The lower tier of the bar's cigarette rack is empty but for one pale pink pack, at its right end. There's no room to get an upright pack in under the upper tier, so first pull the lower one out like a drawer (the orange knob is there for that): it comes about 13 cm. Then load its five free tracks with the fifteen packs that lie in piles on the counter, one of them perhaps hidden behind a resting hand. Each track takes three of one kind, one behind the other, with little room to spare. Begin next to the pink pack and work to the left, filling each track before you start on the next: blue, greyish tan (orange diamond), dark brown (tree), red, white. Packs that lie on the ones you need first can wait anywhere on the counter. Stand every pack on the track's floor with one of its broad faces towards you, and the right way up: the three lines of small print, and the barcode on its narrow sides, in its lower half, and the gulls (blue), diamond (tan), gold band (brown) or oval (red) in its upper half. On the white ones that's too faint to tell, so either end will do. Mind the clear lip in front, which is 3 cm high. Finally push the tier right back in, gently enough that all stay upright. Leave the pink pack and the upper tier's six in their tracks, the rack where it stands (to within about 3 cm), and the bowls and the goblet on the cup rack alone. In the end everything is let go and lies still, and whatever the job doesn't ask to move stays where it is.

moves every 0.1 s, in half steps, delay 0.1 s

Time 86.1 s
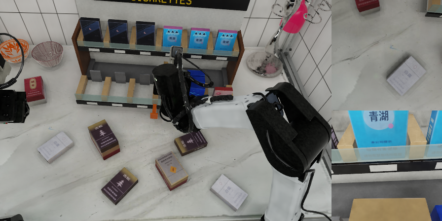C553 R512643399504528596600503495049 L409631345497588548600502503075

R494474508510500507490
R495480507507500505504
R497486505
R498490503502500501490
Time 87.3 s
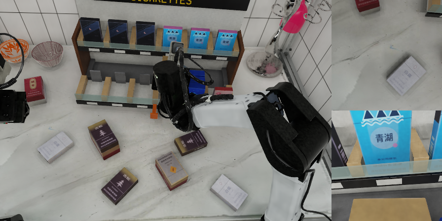C553 R510639400503524597600507496049 L409631345497588548600502503075

R504518498
R503526499495500497490
R503536499493500493504
R503548499491500492500
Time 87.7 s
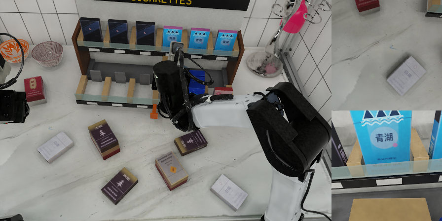C553 R510640400503524597600507496049 L409631345497588548600502503075

R503558499490500490490
R503562499488500489490
R501562503488500489490
R498560506488500489490
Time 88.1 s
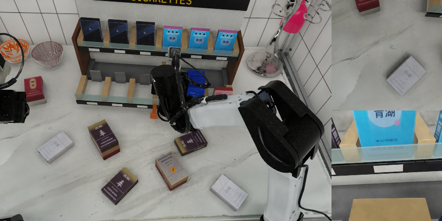C553 R510646401504528596600503496049 L409631345497588548600502503075

R499546509490500490490
R499532509492500494504
R501518506
R502512501497500498490
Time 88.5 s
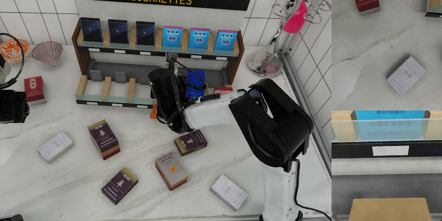C553 R510651402504531595600499496049 L409631345497588548600502503075

R501514498
R501514498
R501514498
R501514498
R501514498
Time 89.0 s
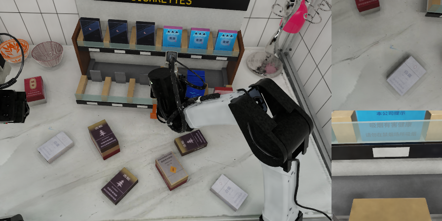C553 R510652402504531595600499496049 L409631345497588548600502503075

R501510498497500498504
R501506498498500499490
R501502498500500500493
R500500500500500500493
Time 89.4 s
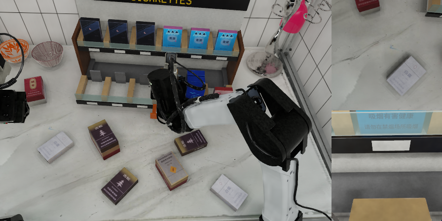C553 R510653402505532594600498496049 L409631345497588548600502503075

R500500500500500500493
R500500500500500500520 L507502497498506499508
R500500500500500500520 L515506493496512499508
R500500500500500500513 L533510487490528500505
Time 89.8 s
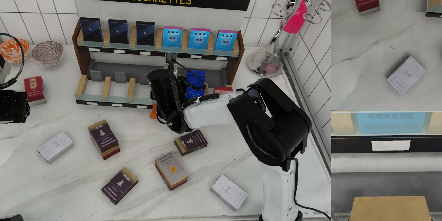C553 R510653402505532594600498496061 L409631345497588548600503502080

L551516479483542500500
R500496500 L574520473477558501500
R503492499502500501500 L588518471473568503500
R506482495499500502500 L597512472474576506500
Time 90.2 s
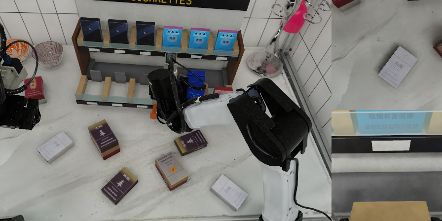C553 R510653402505532594600498496067 L416635344504592540598503482083

R511472488494502501500 L599506473477578509500
R514448476483500500500 L596508469478580511500
R517418465474500502500 L595508468476580513500
R530384453468496507500 L592508469479580517500
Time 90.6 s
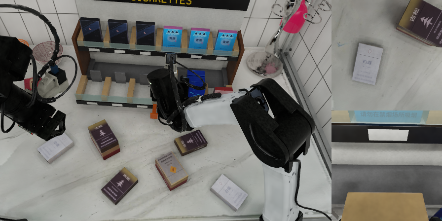C553 R511653400506539592600495496067 L431637342513596524583504444083

R545378441463492508500 L590510472480578518500
R588414415454488503500 L586510470482578522500
R618452396448486498500 L583510472485578526500
R640490375441486494500 L581510474488578528500
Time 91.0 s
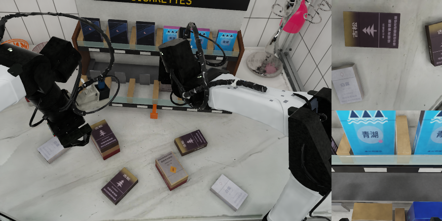C553 R518631394500550587600500500067 L448640341512599510551503414083

R647514361440484492500 L579510474490580529500
R643530353439482490500 L576510475491580530500
R635534353441480491500 L575510476493580532500
R630532357445476491500 L575508476497580532500
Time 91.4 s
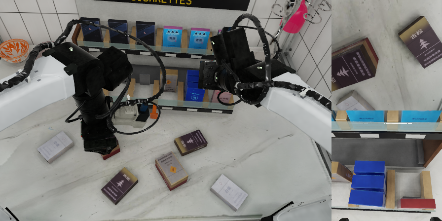C553 R543627379499569573600500502067 L465642340501600503510503401083

R629532358450474492500 L573508475499580533500
R623528371457480495500 L572508477503580534500
R614522387466484496500 L572510480505582535500
R585518415474490499500 L573510482508582535500
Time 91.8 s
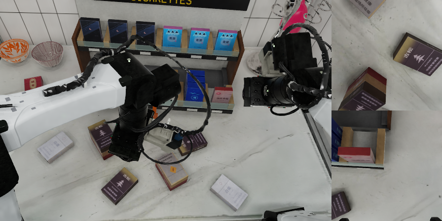C553 R568627363500581558600498503067 L483644338490599508468504405083

R560516437483496500500 L575510486511582534500
R521512459489492502500 L580512487516580530500
R500506471493492503500 L586516489518578527500
R490504479496492502500 L572524487516566523500
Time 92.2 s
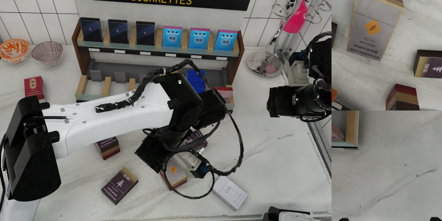C553 R580628356502586551600497501067 L502647335485597521432505427083

R491502482499494502500 L561532489514554519500
R491502484 L530534492509536516500
R491502484 L513532495505522513500
R493502485 L500520500502512511500
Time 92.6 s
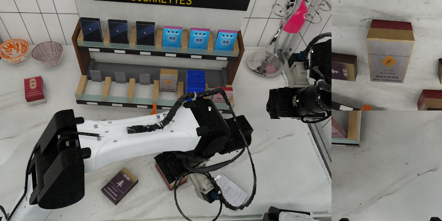C553 R579628355501586551600498503067 L513652332486594531415504447083

R495504489 L491516499500508510500
R499506494 L488514496499506512500
R499504497 L486512495498504511500
L488508496498502511500
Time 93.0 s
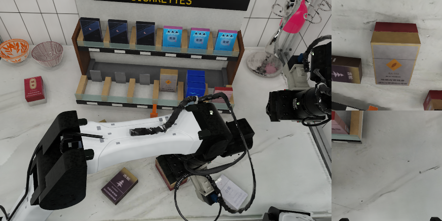C553 R579629353500586551600498504067 L514653333486594532413504450083

L488508496498502511500
L488506496499502509500
L489502495498502506500
L492498497
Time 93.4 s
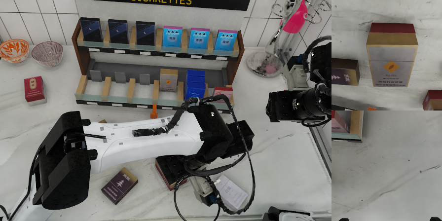C553 R579629353500587550600498504067 L514655333484593532413502451083

L495498497
L497498498
L497498498
hold
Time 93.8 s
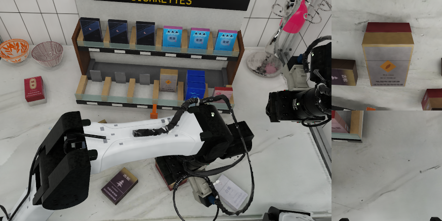C553 R579629353500586550600498504068 L513655332483593532413500451083

hold
L506502502502500497500
L514504505503498492500
L520522506504498491500
L525538510504498488500
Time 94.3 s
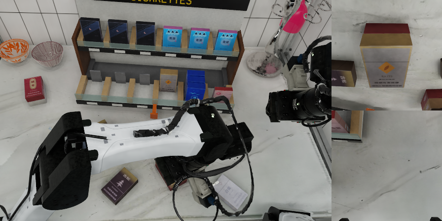C553 R579629353500586550600498504068 L513655332483593532413500451083

L519562508504498491500
L513574506503498492500
L508574506501498496500
L507564505502498497500
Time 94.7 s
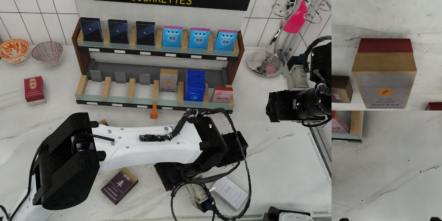C553 R579629353500586550600498504068 L513663332482593532413500451083

L510546507502498497500
L507536505
L508524506
L508516506
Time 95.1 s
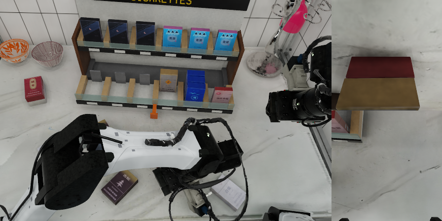C553 R579629353500586550600498504068 L512671331482593532413499451083

L508512506
L508510506
L507510505
L507510505
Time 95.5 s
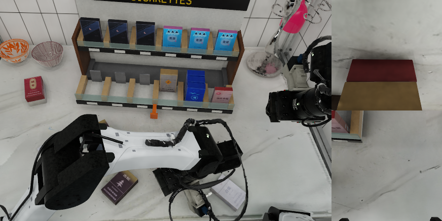C553 R579629353500586550600498504068 L512671332482593532413500451083

L504510505
L502508504
L501504503
hold
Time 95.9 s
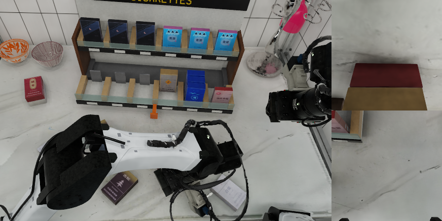C553 R579629353500586550600498504068 L513672332483593532413501452083

hold
hold
L498500499499498502460
L498500499499498502460
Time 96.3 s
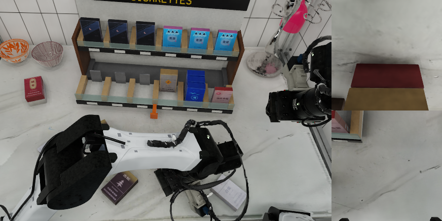C553 R579629353500586550600498504068 L513672332483593532413501451074

L498500499499500502476
L498498499499500502493
L498498499499500502493
L498498499499500502493
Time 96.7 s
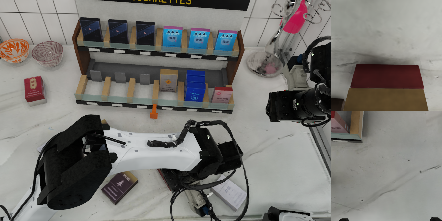C553 R579629353500586550600498504068 L513672332483593532413501451049

L495496497498500503490
L490492493497500505490
L486478493491492503490
L484466491486486500490
L494450498478470490490
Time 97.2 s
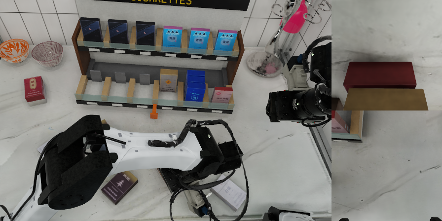C553 R579629353500586550600498504068 L512671331480593531413498450049

L498440506472458481490
L503438524470444470490
L502444533466434465490
L504450539466428457490
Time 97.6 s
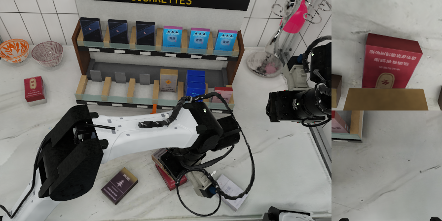C553 R579629353500586550600498504068 L511664336484597517426500433049

L511448544470426452490
L519446550474426446490
L531432558480426440490
L540418569491424433490
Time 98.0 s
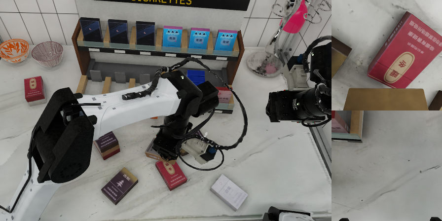C553 R579629353500586550600498504068 L506663345497600499458497409049

L543406576498422428490
L541400582505422426490
L540398586508424425490
L540398590513424424490
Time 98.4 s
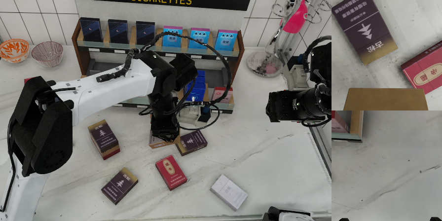C553 R579629353500586550600498504068 L505658354519598499492500400049

L536394595519424423490
L530388594526424423490
L526376596533422423490
L519368596541422424490
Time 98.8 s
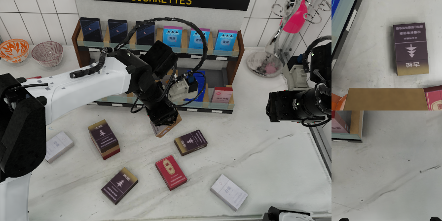C553 R579629353500586550600498504068 L504653365542589517537500407049

L511364597547420425490
L503364594552418429490
L495362591555416431490
L490364585559414436490
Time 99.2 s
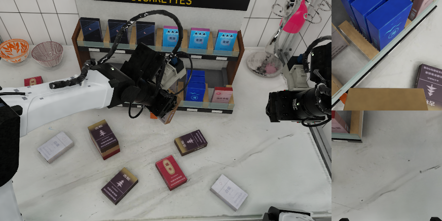C553 R579629353500586550600498504068 L503648371549576542566499425049

L485366577562414438490
L486370570565414445490
L479372566565414448490
L487390564563422454490
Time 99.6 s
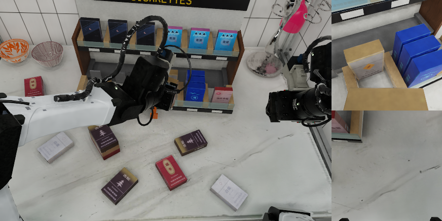C553 R579629353500586550600498504068 L502641380535554577591498459049

L495424560556430461490
L506464558543446473490
L515476556534460479490
L508476552526474484490
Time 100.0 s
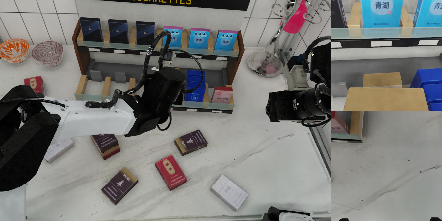C553 R579629353500586550600498504068 L504642387514536592599497486049

L500482546518484488490
L494482533514488490490
L493480527510492492490
L495466521511492491490
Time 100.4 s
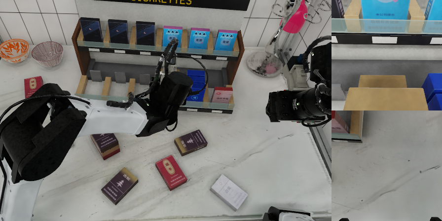C553 R579629353500586550600498504068 L505649392507535593600499493049

L498454518512494489490
L500452514515496489490
L499456512512496489490
L499456512512496489490
